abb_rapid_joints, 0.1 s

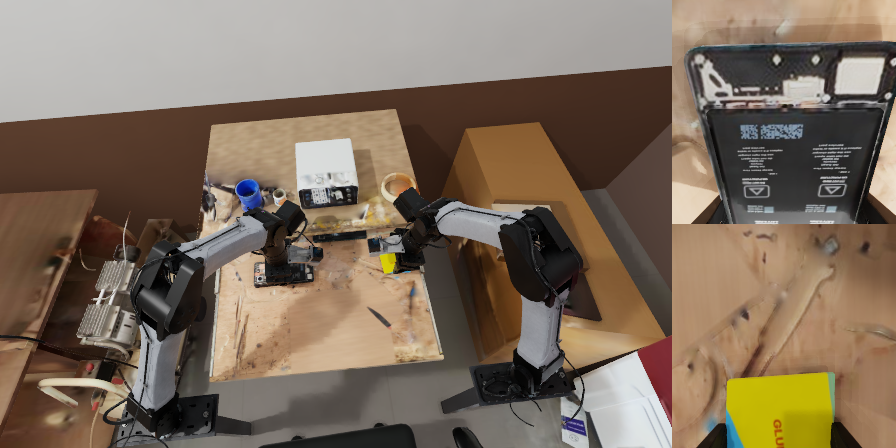R joints 27 116 75 -40 -18 -62, 329 -169 20, -1 34 -94, 100 1 -1, 60. L joints -38 127 95 -57 0 52, 334 139 18, 2 -1 -100, -100 0 -2, 73. Camera -83 12 898, 53 -3 -85, -10 -100 -3
T_ROB_R: MoveAbsJ [27.2,116.0,74.7,-39.5,-17.8,-61.8], vmax, fine, tool0;
T_ROB_R: g_MoveTo 60.4;
T_ROB_L: MoveAbsJ [-38.1,127.4,95.0,-56.6,0.0,51.8], vmax, fine, tool0;
T_ROB_L: g_MoveTo 73.4;

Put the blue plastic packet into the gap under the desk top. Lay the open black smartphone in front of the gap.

T_ROB_R: MoveAbsJ [27.4,116.4,73.8,-38.0,-17.1,-61.1], vmax, fine, tool0;
T_ROB_R: g_MoveTo 73.0;
T_ROB_L: MoveAbsJ [-37.8,127.2,93.0,-55.7,0.2,52.0], vmax, fine, tool0;
T_ROB_L: g_MoveTo 85.8;
